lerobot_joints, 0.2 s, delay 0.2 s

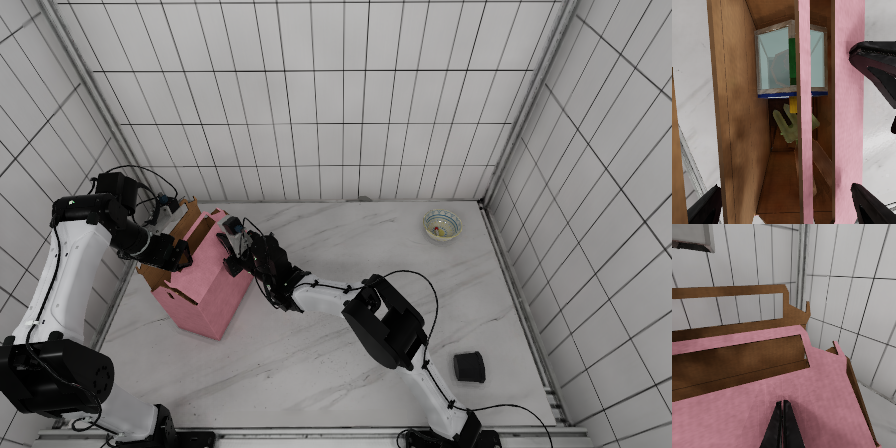R joints 52 130 93 36 -1 0, 407 220 230, 60 80 -1, 80 -60 0, 0. L joints 6 90 98 -81 10 22, 330 313 259, 33 -11 -94, -29 -96 1, 91. Camera -130 -64 898, 66 1 -75, 0 -100 -1
{"right_j1.pos": 51.8, "right_j2.pos": 130.1, "right_j3.pos": 93.3, "right_j4.pos": 36.3, "right_j5.pos": -1.1, "right_j6.pos": -0.4, "right_grip.pos": 0, "left_j1.pos": 6.3, "left_j2.pos": 90.2, "left_j3.pos": 98.5, "left_j4.pos": -80.6, "left_j5.pos": 9.9, "left_j6.pos": 21.9, "left_grip.pos": 98}

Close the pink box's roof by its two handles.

{"right_j1.pos": 51.8, "right_j2.pos": 130.1, "right_j3.pos": 93.3, "right_j4.pos": 36.3, "right_j5.pos": -1.1, "right_j6.pos": -0.4, "right_grip.pos": 0, "left_j1.pos": 2.4, "left_j2.pos": 96.5, "left_j3.pos": 105.0, "left_j4.pos": -81.2, "left_j5.pos": 6.2, "left_j6.pos": 18.0, "left_grip.pos": 94}
